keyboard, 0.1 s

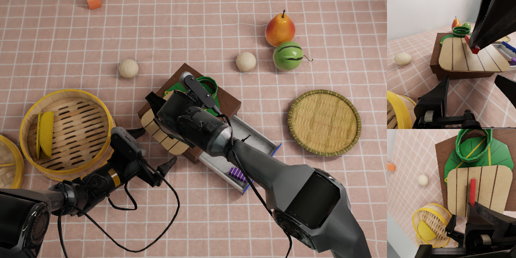R -66 824 352, -14 94 31, 67 32 -66, 9. L -101 882 317, 63 43 64, 71 0 -70, 99. Camera 941, -2 93 38, 100 2 0

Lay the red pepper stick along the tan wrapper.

R> x5
